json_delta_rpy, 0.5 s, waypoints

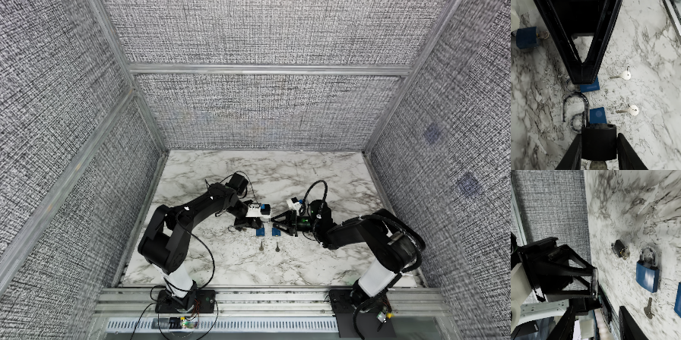R 258 -16 100, 17 95 -25, -6 -24 -97, 38. L 258 56 96, -12 -61 -78, -98 18 1, 32. Camera -119 68 887, 64 -1 -77, 0 -100 1

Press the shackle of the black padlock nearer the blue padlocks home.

{"right": {"position": {"x": 5.3, "y": 22.7, "z": -7.0}, "rotation": {"roll": 0.1, "pitch": 0.2, "yaw": -0.7}, "grip": 0.36}, "left": {"position": {"x": 0.0, "y": 0.0, "z": 0.1}, "grip": 0.00}}
